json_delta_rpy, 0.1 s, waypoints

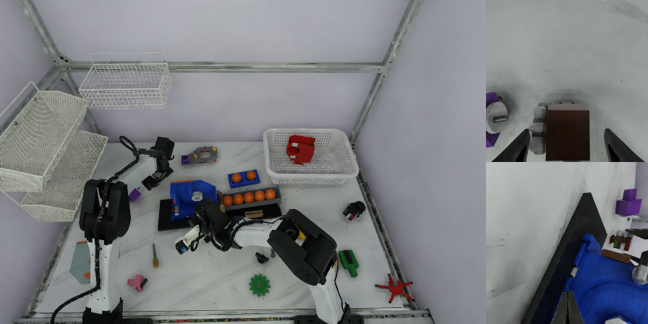R 321 113 47, 47 60 -65, 43 49 76, 0. L 513 288 50, 35 38 -86, 76 -65 2, 71. Camera -120 -41 891, 65 -2 -76, -2 -100 1

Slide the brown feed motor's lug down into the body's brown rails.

{"right": {"position": {"x": 1.4, "y": -1.2, "z": -0.4}, "rotation": {"roll": 0.0, "pitch": -0.1, "yaw": -0.3}}, "left": {"position": {"x": -1.4, "y": 4.5, "z": -8.6}, "rotation": {"roll": 0.3, "pitch": 0.9, "yaw": -0.3}}}
